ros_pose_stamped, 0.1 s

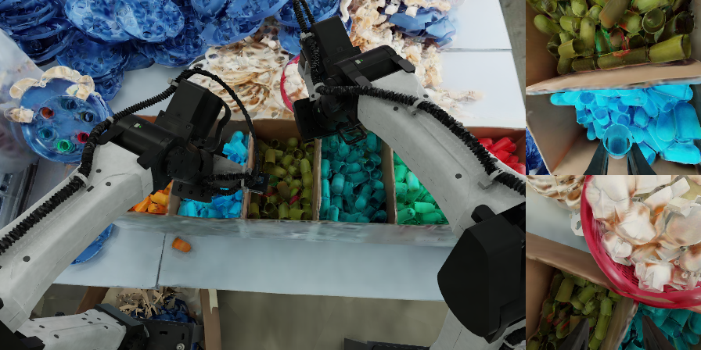R 394 -38 180, 25 18 -95, 38 -92 -7, 48. L 291 133 167, 25 -15 -96, -95 15 -27, 17. Camera 60 1 777, 36 7 -93, 9 -99 -4
right_pose: {position: {x: 0.3938, y: -0.0380, z: 0.1798}, orientation: {x: -0.970, y: -0.185, z: -0.141, w: 0.065}}
right_gripper: {position: 0.0477}
left_pose: {position: {x: 0.2915, y: 0.1331, z: 0.1665}, orientation: {x: -0.637, y: 0.757, z: -0.138, w: 0.049}}
left_gripper: {position: 0.0167}

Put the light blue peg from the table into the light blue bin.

right_pose: {position: {x: 0.3925, y: -0.0590, z: 0.2058}, orientation: {x: -0.964, y: -0.204, z: -0.146, w: 0.086}}
right_gripper: {position: 0.0479}
left_pose: {position: {x: 0.3318, y: 0.1359, z: 0.1545}, orientation: {x: -0.668, y: 0.721, z: -0.184, w: 0.032}}
left_gripper: {position: 0.0137}
